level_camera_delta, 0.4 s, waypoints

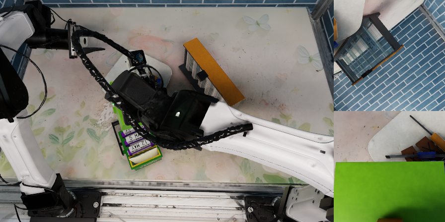R -90 500 241, -40 71 58, 91 23 34, 20. L -218 549 454, 94 31 14, 8 -62 78, 35. Camera 709, -2 93 38, 100 3 0

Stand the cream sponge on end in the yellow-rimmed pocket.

R508499440500497477480 L496511467523514515505
